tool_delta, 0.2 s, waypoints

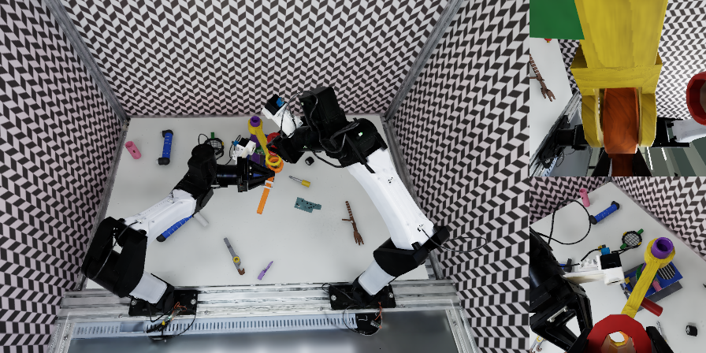R 39 570 426, -59 68 44, 59 -1 80, 42. L 27 666 380, 100 3 1, 3 -100 -5, 16. Camera 943, 2 87 49, 100 -2 0

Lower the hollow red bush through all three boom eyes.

R500500500500500500458 L511500495500500498484
